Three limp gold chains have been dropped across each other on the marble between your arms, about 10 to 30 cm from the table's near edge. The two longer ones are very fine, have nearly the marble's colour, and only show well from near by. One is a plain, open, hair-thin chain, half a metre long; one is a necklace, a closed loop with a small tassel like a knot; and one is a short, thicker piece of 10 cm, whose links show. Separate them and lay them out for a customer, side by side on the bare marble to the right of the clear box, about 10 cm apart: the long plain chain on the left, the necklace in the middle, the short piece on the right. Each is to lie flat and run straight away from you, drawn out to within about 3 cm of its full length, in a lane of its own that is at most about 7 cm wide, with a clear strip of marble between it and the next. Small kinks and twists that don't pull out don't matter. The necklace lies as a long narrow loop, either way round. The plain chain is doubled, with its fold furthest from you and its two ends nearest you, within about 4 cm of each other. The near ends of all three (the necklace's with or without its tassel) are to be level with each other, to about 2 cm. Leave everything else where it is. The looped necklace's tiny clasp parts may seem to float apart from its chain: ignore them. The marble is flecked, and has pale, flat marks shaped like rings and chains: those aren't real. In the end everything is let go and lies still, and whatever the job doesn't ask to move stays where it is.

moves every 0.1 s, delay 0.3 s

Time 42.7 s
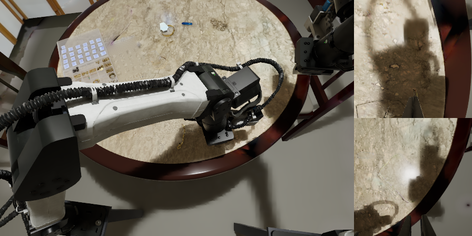C563 R573597330501595532599503489013 L523628300520598504518500402001

L500503500
L500503500
L500503500
L500503500
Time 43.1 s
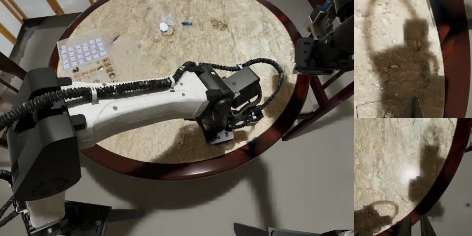C563 R573597330501595532599503489013 L524628300520598504518500402001

L499503500
L499503500
L499503500
L499503499
L499503499
L499503499
L499503500
L499503499
L499503499
L499503499
L499503500
L498503500
L499502500
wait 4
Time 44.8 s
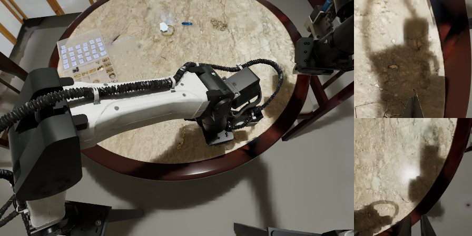C563 R573597330501595532599503489013 L523628300520598503518500402001

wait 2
L498499501
L496497502501499500500
L490493505502499500500
L485488508503499500500
L479480515505499499500
L476470521508499497500
L472462525511499495500
L469457528513500493500
